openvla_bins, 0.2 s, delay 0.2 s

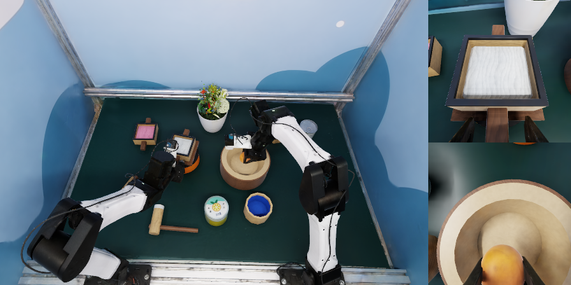R 118 53 917, -34 53 77, 2 -82 57, 36. L -142 71 922, 19 -33 92, 97 20 -13, 51. Camera 901, 1 -56 -83

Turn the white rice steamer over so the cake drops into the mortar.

128 128 128 128 128 128 78 128 128 128 128 128 128 141
